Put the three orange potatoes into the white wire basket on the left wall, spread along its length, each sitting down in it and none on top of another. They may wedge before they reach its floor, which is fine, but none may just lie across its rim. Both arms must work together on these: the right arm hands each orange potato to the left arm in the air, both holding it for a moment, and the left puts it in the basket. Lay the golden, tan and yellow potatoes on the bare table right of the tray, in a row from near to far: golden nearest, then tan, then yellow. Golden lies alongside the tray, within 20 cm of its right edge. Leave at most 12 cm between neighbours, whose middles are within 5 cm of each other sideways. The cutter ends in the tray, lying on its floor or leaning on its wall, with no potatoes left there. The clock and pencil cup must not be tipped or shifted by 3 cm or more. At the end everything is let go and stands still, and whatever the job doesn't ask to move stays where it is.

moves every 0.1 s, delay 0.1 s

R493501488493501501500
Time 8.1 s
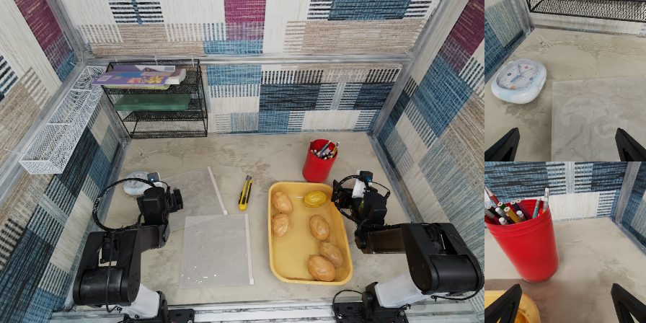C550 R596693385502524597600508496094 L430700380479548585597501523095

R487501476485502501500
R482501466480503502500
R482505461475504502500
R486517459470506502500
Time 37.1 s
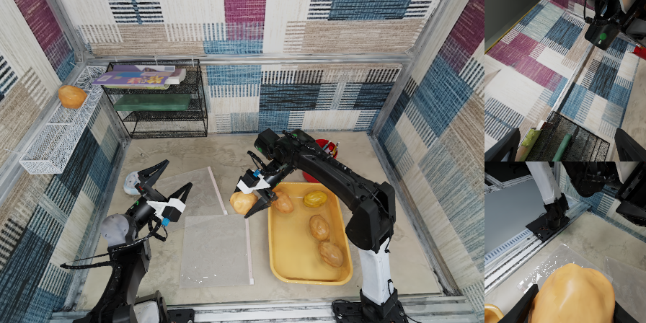C550 R497660339430547446435491576059 L463642350570475567541591491094

L538524474509517517500
L537525475509516517500
L537526475508516517500
L536530477506516517500
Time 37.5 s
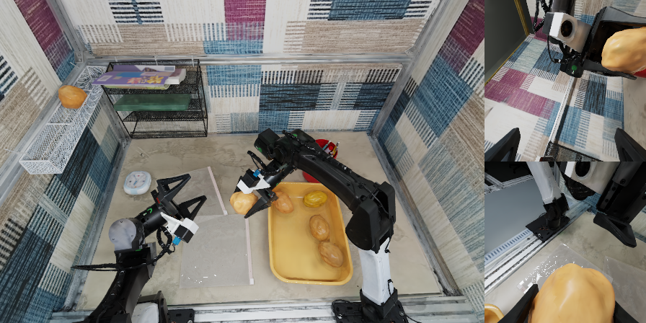C550 R497660339430547446435491576059 L475646342584480551523597500094

L535533479504515517500
L532534482503514516500
L528532485502512515500
L523528490501510513500
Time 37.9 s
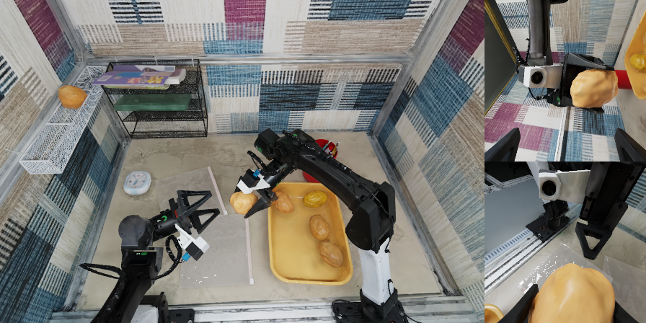C550 R497660339430547446435491576059 L485652334593490535508599508094

L515519495499506509500
L512515496499505507500
L511513496499505506500
L512511495499505506500
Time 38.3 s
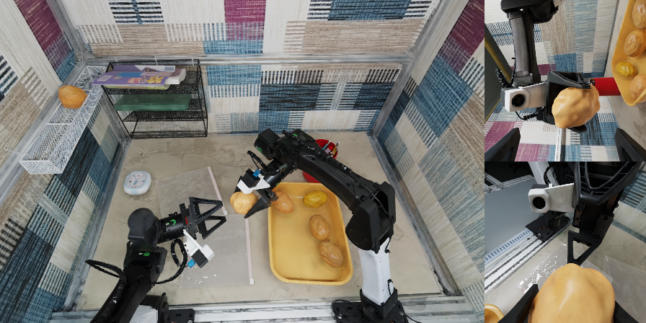C550 R497660339430547446435491576059 L489657331596497529500599511094

L511509496499504505500
L510508497498504505500
L509508498498503505500
L509508499498503504500
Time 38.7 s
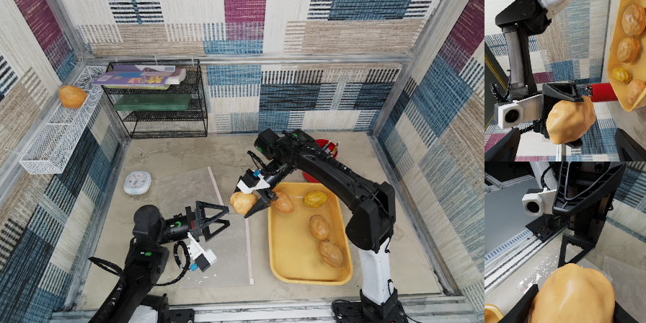C550 R497660339430547446435491576059 L491658329597501525496599514094

L508508498498502504500
L506507500497502503500
L504505501497501502500
L503503502497500501500
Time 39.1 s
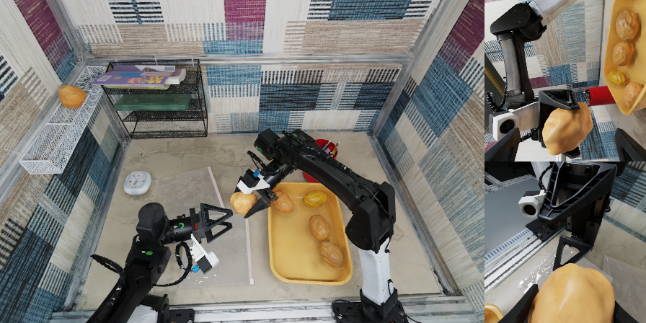C550 R497660339430548446435491576059 L493660328597503523493599515094

L502503502496500501500
L502503502496500501500
L502502502496500501500
L502501502
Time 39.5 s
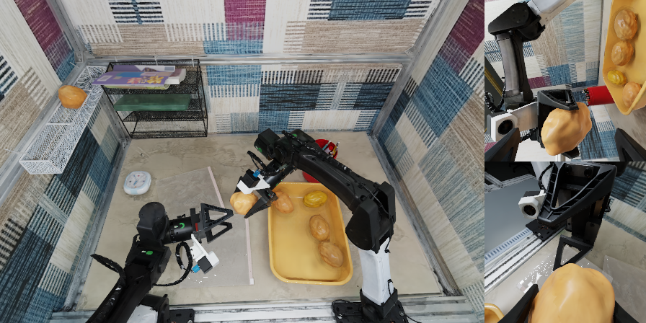C550 R497660339430548446435491576059 L493660329597504523493599514094

L502501501
hold
hold
hold
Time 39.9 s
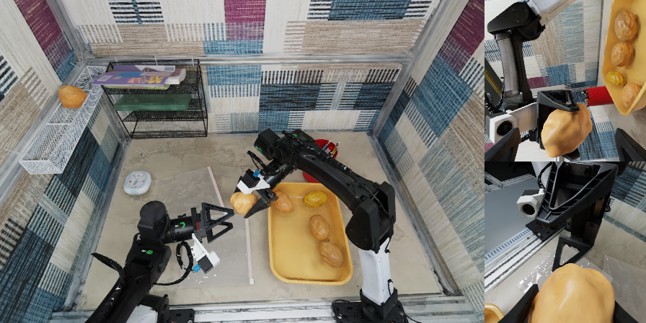C550 R497660339430548446435491576059 L493660329597505523492599513094

hold
L508500510
L516501519
L523500526
L522497526503499498500
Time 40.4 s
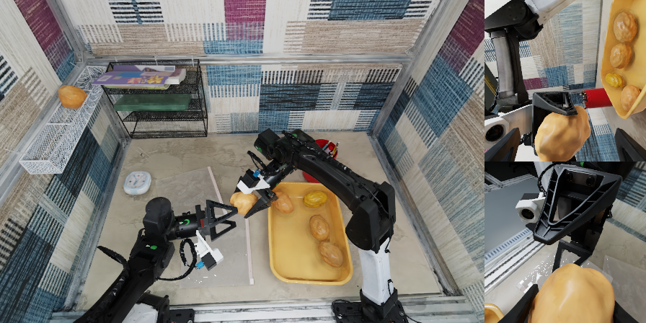C550 R497660339430548446435491576059 L498662333598507521491599509094

L517492521504498498500
L513489518505497497500
R499498499 L511491516503497498500
R499498499 L510493513503498498500
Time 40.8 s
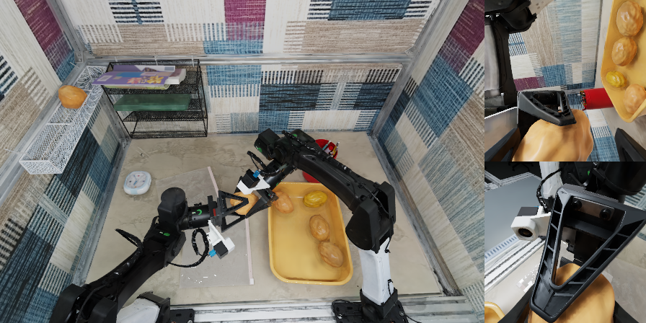C550 R497661340431549447436491576059 L503662339597507522491599510094

R499498499 L509494511502498498500
R499498499 L506494507502499498500
R499498499 L505495506
L505494506
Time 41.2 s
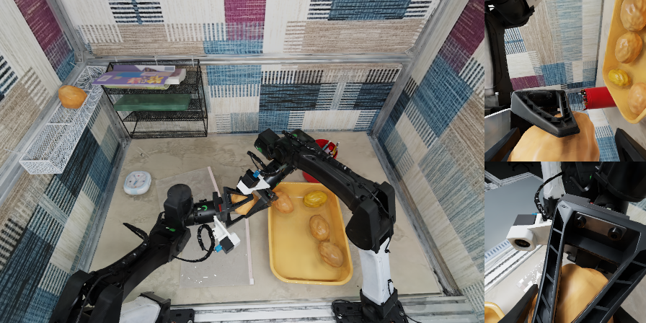C550 R497661340431549447436491576059 L506662341597506522491599510094

L506495507
L507495507
L505495506
L503495504
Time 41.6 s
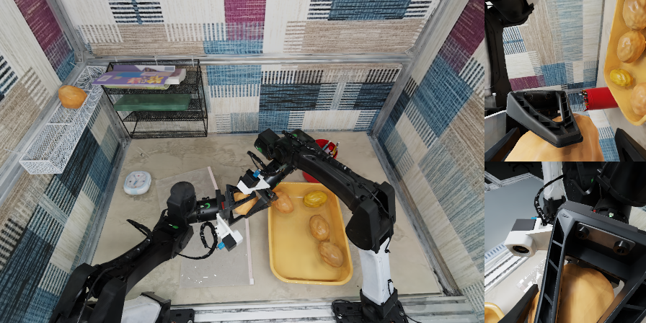C550 R497660339430548447435491576059 L508662343597506522491599510094

L501495502
L500496501502500498460
L500496501502500498460
L500499500501500499460
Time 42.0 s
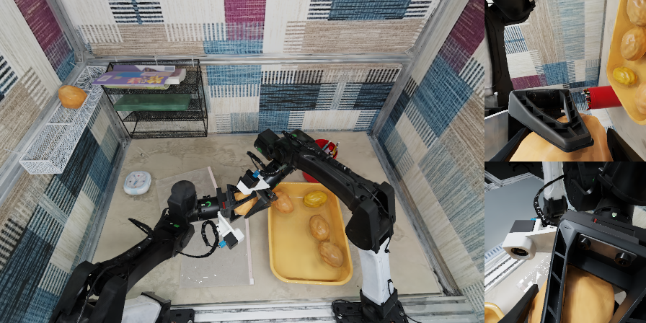C550 R497661339431548447435491576059 L508660343597505523492599512071

L500501500500500500460
L500501500500500500460
L500501500500500500460
hold
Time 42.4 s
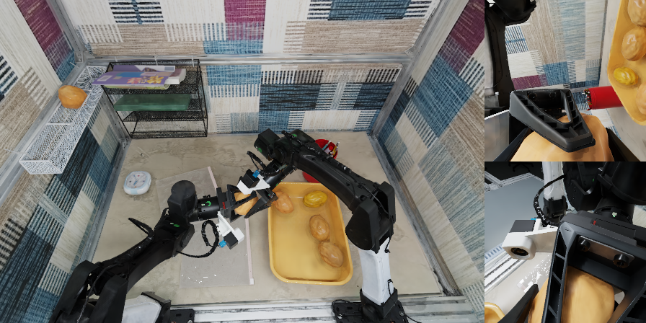C550 R497661339431548447436491576058 L508660343597505522493599512071

hold
hold
hold
R500499500500500500537
R500499500500500500537
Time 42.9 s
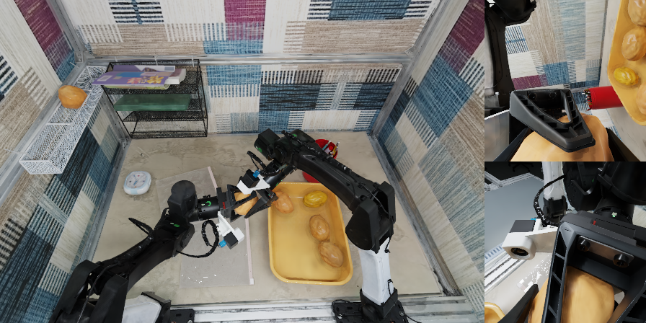C550 R497660339430548447436491576065 L508660344597504522493599512071

R500499500500500500529
hold
L500502499
L500502499
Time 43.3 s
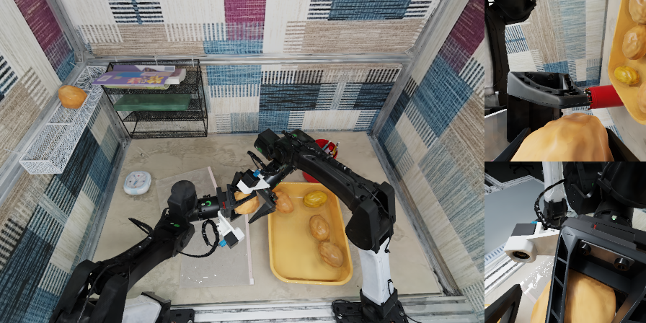C550 R497660339430547446435491576094 L508660344597504523493599513071

L500502499
L500502499
R500502501 L500502499
R500502501 L489503490
R500502501 L478503481
R500502501 L469501473
R500502501 L465497471
R501502501 L466496475499500498490
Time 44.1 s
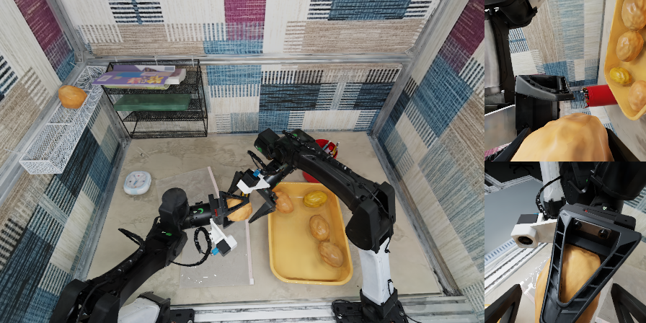C550 R497660339430547446435491576094 L500660337597503525493599513071

R501502501 L467499479496499497490
R507508507500508496500 L468495489493495493490
R513515513498515492500 L467490496490493490490
R520520518497522489500 L467483504490490487490
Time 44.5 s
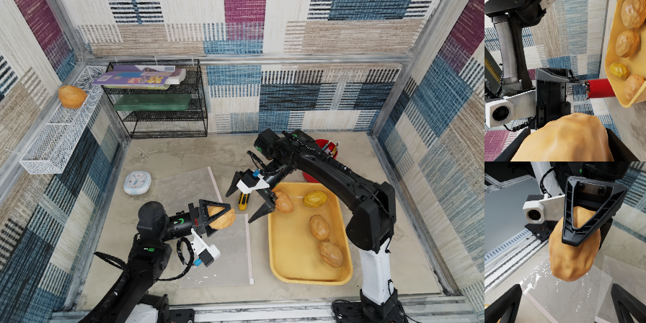C550 R498663339430549448438494578094 L489660333595500532498600509071

R521515523499525489500 L466477509490488484490
R522514528500527489496 L466473510491487483490
R520515530500528488500 L466471511491486482490
R520518529499528488500 L465469511492485481490
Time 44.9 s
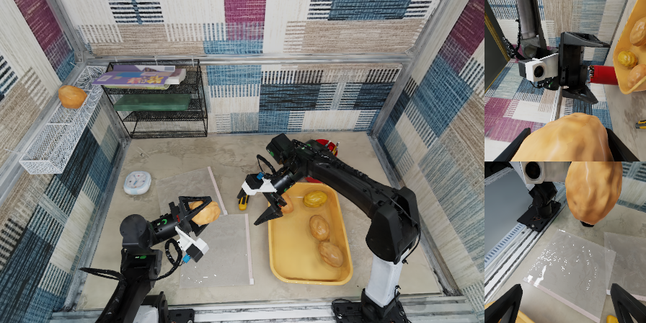C550 R505668343426556462457503590091 L479655337588490546512599498071

R521520530499529488500 L464470512492484481490
R523520529499529488500 L463471514491482480490
R523519530499529488500 L462471516490482480490
R523518530499529488495 L461472517490481480490
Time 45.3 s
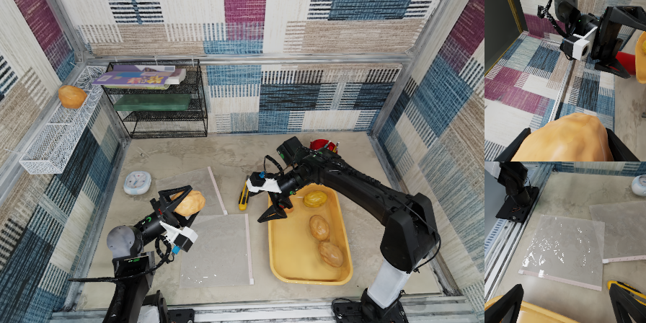C550 R511675349427565479481510598091 L469647341577481561529595493071

R524518530499529488495 L459472518490481480490
R525519529499530487495 L458470519490480480490
R526519529500530487500 L457469520490480479490
R527518529500530488500 L456471521489480479490
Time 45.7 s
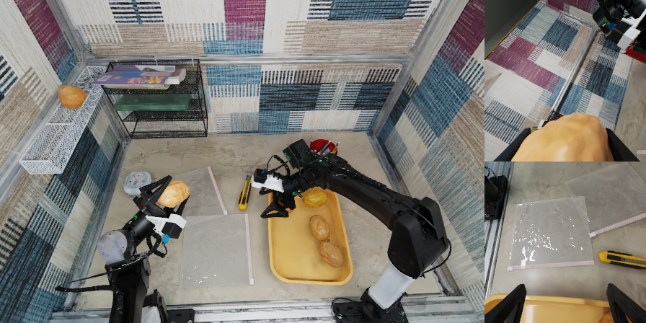C550 R517681355433574494508514599084 L459640345561475575546588492071

R528518529500530488500 L455473521489479479490
R529518530500530488500 L454474520488479479490
R529518529500530488500 L454474519488479479490
R530518529500530488495 L453475519488479479490
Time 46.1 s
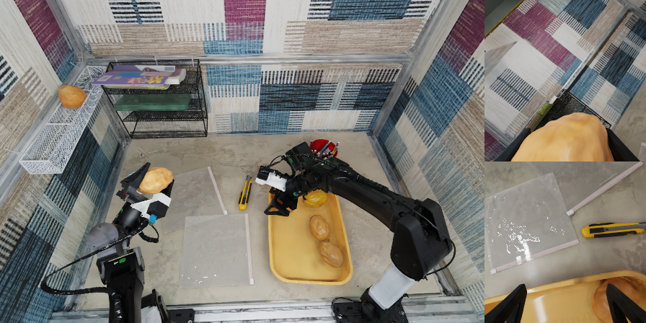C550 R524687362443582508534514593084 L448632350542474587563577493071

R530519528500530487495 L453477518488478479490
R531521528500530487500 L453480518488478479490
R531524528499531487500 L452481518488478480490
R532527528499531487500 L452481517488478480490
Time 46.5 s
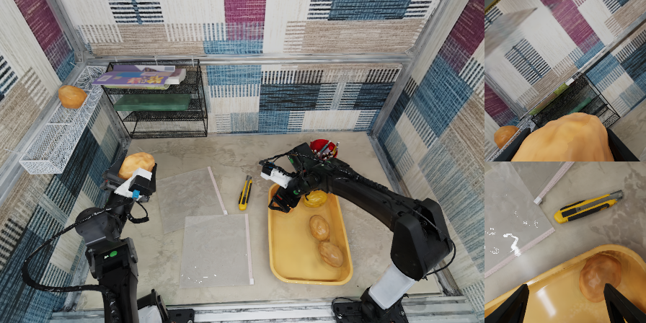C550 R531691367457588520557510581079 L436624356521477595578563498071

R532530528498531486500 L452481516488478480490
R526522522499523489500 L453481514489478481490
R518513517501516493500 L453480512489478481490
R512504513503510497500 L453480511489477481490
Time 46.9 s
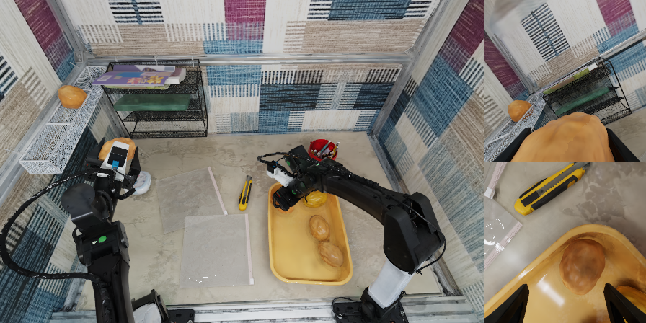C550 R537698371471593524574506567079 L424618363500487599588548506071

R509500511503507498500 L453481510489477481490
R507500510503505499500 L454483509489478481490
R507500510503504499500 L456481507490478482490
R505500509503503499500 L456480506490478482490
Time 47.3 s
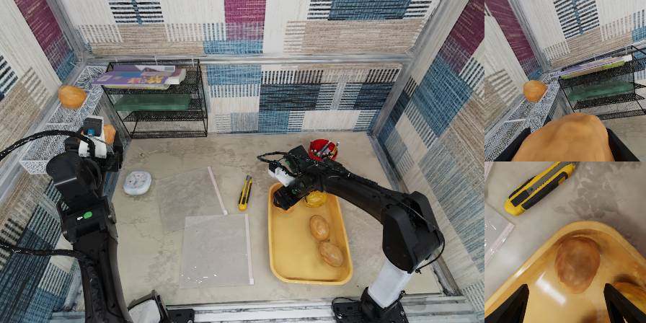C550 R538698372473593525576504565079 L411612369479502598593532519071

R503500506 L456482506489478482490
R501501503 L468489500492484487490
L471492498492485488490
L474494497492486489490
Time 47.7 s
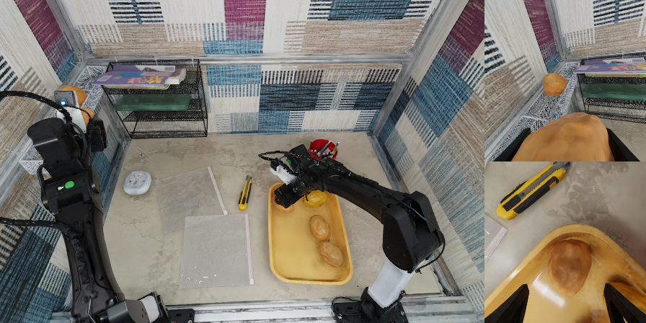C550 R539698374474592528578502563079 L401608373465515593593520532071

R500502499 L473486500494486490490
R500502498 L480489498496489493490
R500502498 L483493496496490494490
R500502498 L484493495497492495490
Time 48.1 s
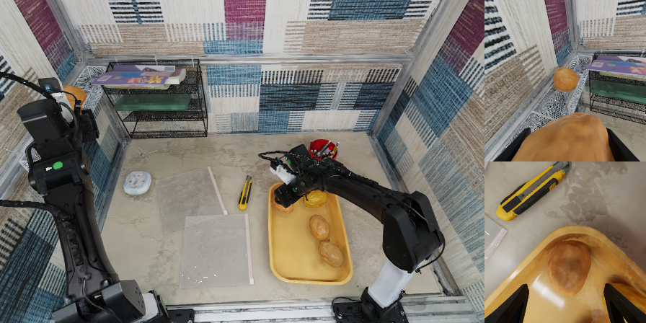C550 R539698374474592528578502563079 L395606376458525587591513540071

R501502498 L484488496498492496490
R500502498 L485488496498493496490
R500502498 L487488496498493497490
R500502498 L488489496499493497490
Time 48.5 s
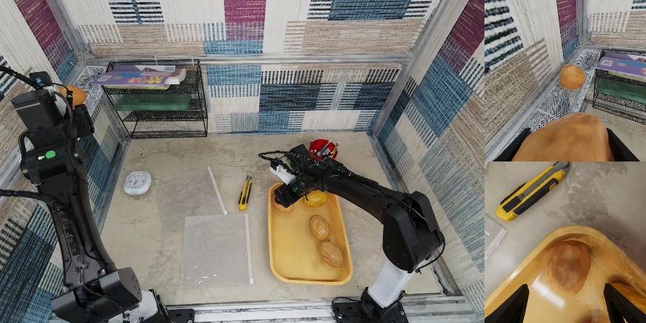C550 R539698374474592528578502563079 L392604377455530584589510544071

R500502498 L488490496499494497490
R500502499 L488491496499494498490
L491491496500495499490
L493493495500496500490
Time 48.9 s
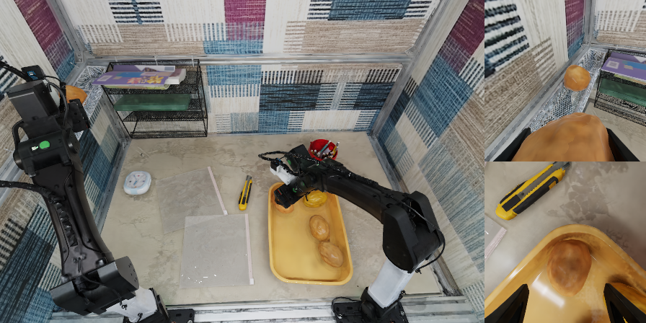C550 R539698374474592528578502563079 L389603378453533582588508547071

L495492494
L495490495501498502490
L495489496502498502490
L495489496502498502490
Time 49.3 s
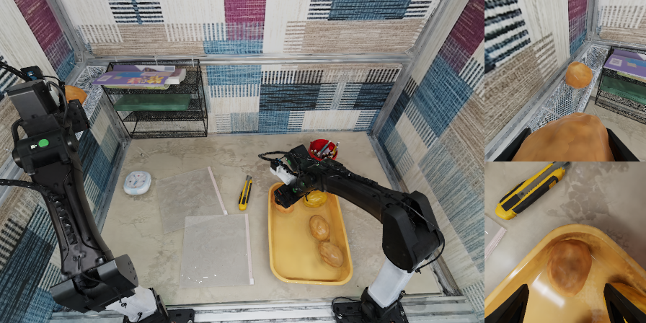C550 R539698374474593528578503563079 L389604377452535581587507548071

L496491497502498502490
L497494498
L498497499
L499498500
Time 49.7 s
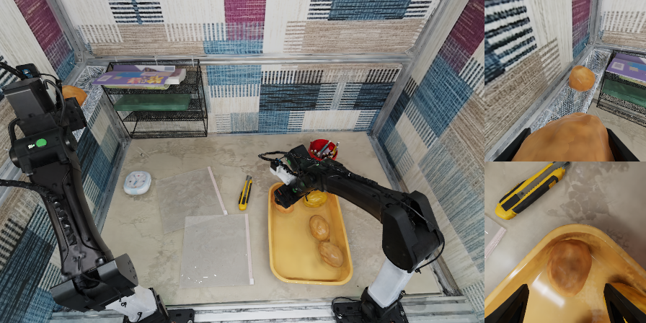C550 R539698374474593528578503563079 L388602376451533580586508550071

hold
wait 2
R502510502500504501500 L494503511
R504520505501509502500 L487508522
R504530507501509502500 L482511532
